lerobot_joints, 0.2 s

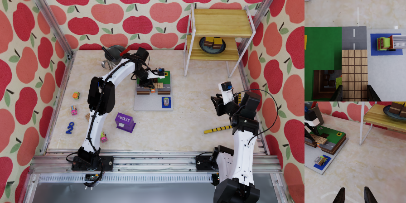R joints -20 41 36 -30 -39 -25, 260 -288 215, 80 37 -47, 41 -91 0, 28. L joints -26 135 118 -59 27 60, 425 7 84, -1 -51 -86, -100 1 1, 35. Camera -177 -2 968, 48 1 -87, 0 -100 -1
{"right_j1.pos": -20.4, "right_j2.pos": 41.5, "right_j3.pos": 35.6, "right_j4.pos": -30.4, "right_j5.pos": -39.0, "right_j6.pos": -24.6, "right_grip.pos": 30, "left_j1.pos": -26.2, "left_j2.pos": 135.0, "left_j3.pos": 118.4, "left_j4.pos": -59.3, "left_j5.pos": 27.4, "left_j6.pos": 60.4, "left_grip.pos": 38}

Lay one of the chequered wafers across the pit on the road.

{"right_j1.pos": -20.4, "right_j2.pos": 41.5, "right_j3.pos": 35.6, "right_j4.pos": -30.4, "right_j5.pos": -39.0, "right_j6.pos": -24.6, "right_grip.pos": 30, "left_j1.pos": -26.3, "left_j2.pos": 134.9, "left_j3.pos": 115.8, "left_j4.pos": -56.2, "left_j5.pos": 26.9, "left_j6.pos": 60.4, "left_grip.pos": 25}
